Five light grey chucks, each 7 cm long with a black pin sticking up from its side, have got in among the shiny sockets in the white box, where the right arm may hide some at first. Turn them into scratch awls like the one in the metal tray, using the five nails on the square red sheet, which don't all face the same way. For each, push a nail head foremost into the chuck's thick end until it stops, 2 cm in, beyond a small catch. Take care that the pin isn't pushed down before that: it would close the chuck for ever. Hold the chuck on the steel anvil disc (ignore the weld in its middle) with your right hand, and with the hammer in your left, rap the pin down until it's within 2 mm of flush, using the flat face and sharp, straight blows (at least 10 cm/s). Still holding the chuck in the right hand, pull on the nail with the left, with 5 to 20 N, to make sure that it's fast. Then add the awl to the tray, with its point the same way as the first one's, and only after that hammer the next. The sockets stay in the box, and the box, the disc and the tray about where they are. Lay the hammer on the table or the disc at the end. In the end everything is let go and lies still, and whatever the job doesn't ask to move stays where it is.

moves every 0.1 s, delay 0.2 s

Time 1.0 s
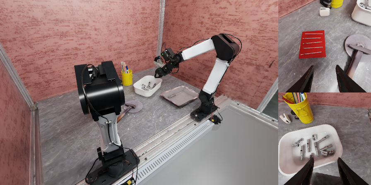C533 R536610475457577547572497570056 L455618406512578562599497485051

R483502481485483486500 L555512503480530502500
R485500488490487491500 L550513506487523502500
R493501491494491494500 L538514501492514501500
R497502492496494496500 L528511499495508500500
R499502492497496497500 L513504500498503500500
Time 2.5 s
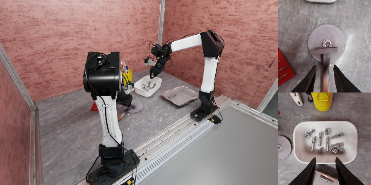C533 R528609470463590524555500584051 L481625411529590532585491449045

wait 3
L501502498500502499500
L502505497501505499500
L501510497501506499500
L501516496502507500500
L500522495501506500500
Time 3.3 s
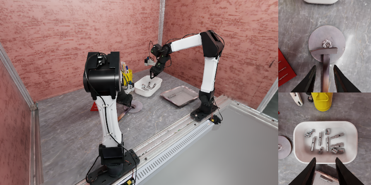C533 R528609470463590524555500584051 L482625412529590532584491447045

L500524494500504500500
L499521495499503500500
L499517494
L499511495
L499508495
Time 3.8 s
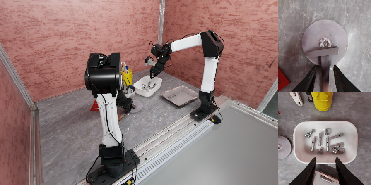C533 R528609470463590524555500584051 L482632411530591530582491444045

L499505496
L499505496
L499506495499501499460
L499506494499501499460
L500505495499501499476
